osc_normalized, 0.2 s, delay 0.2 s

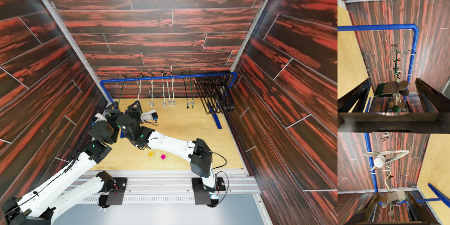R 348 108 358, 100 0 -4, -4 0 -100, 54. L 334 220 349, 100 7 2, -2 -3 100, 90. Camera -47 -63 796, 62 0 -79, -1 -100 0

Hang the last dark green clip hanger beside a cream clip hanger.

[0.000, 0.000, 0.000, 0.000, 0.000, 0.000, -0.04, 0.000, 0.000, 0.000, 0.000, 0.000, 0.000, -0.98]
